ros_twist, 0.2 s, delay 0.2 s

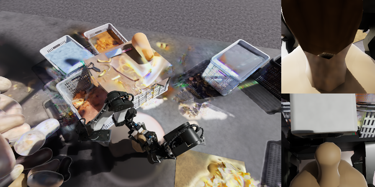R 7 -9 346, 65 67 -35, 71 -70 -5, 83. L 9 -4 316, -64 -71 -28, -76 65 6, 92. Camera -193 -1 1268, 50 2 -87, 3 -100 0

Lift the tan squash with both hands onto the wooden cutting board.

right_twist: {linear: {x: 0.000, y: -0.011, z: 0.011}, angular: {x: -0.10, y: 0.03, z: 0.09}}
right_gripper: {position: 0.043}
left_twist: {linear: {x: 0.000, y: 0.001, z: 0.014}, angular: {x: 0.07, y: 0.02, z: 0.08}}
left_gripper: {position: 0.052}
